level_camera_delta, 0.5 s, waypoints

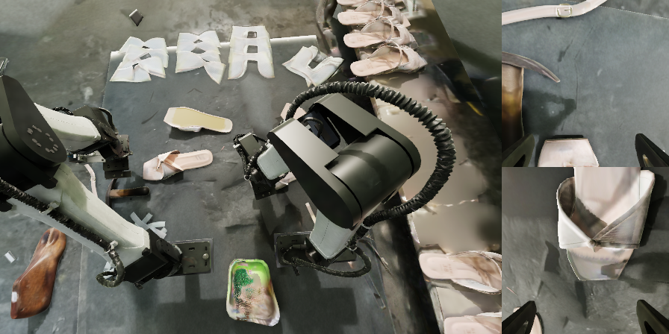R 48 664 170, -3 99 15, 32 16 -93, 94. L -419 664 220, -32 95 3, -18 -10 98, 94. Camera 745, 4 95 30, 100 -4 0

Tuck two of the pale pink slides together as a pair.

R500500500500500500500 L567500491503493497500
